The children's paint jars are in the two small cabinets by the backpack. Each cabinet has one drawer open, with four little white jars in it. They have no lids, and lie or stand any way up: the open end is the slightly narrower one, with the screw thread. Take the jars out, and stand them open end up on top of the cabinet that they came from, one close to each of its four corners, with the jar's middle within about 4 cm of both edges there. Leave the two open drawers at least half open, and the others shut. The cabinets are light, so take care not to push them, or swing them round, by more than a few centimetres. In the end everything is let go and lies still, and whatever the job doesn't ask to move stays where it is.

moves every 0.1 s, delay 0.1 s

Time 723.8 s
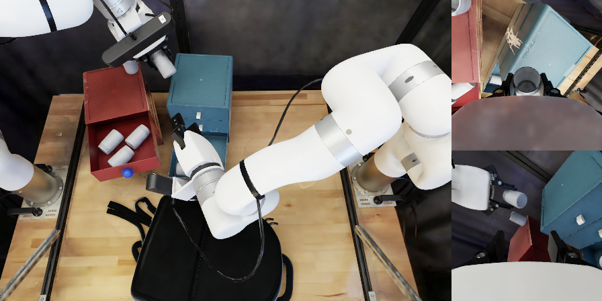C564 R474661352462513592551586509058e587603327 L459655397532595503586469540040e353593331

L514496524533510515490
L514500524531510518490
L515504525529509520490
L516513525526507520490
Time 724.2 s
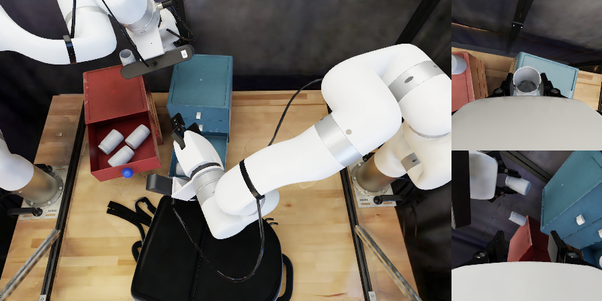C564 R474661352462513592551586509058e587603327 L463654410512587548597479514040e359594332

L516520524524505520490
L510527514514503513490
L507529504505502505490
L501522502
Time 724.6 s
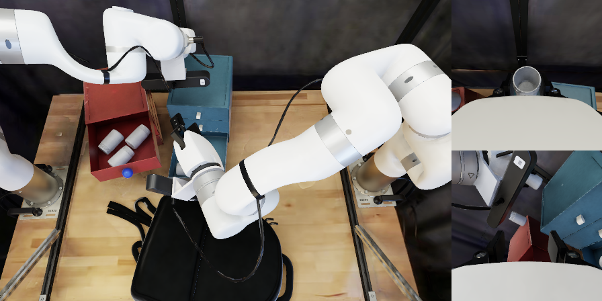C564 R474661352462513592551586509058e587603327 L468662419498571570600499504040e370596338

L499519499
L499509500
L499504500
hold
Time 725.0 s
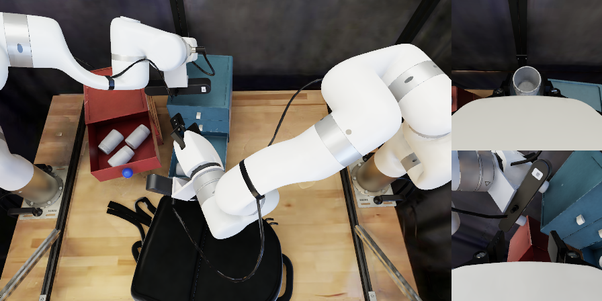C564 R474661352462513592551586509058e587603327 L468667419498571571600500504040e371597339

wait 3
R500500500500500500492 L500500500500500500520
R500500500500500500492 L500500500500500500520
R500500500500500500494 L500500500500500500518
L500500500500500500505
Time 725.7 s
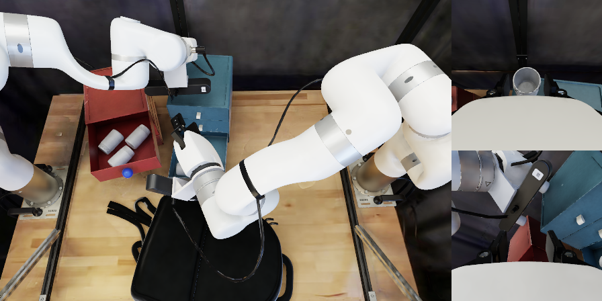C564 R474661352462513592551586509051e587603327 L468667419497571571600500504055e371597339

hold
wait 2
R501508495496496482500 L501491491
R502516490492492464500 L501482482
R499512492490489463500 L501473470499501500500
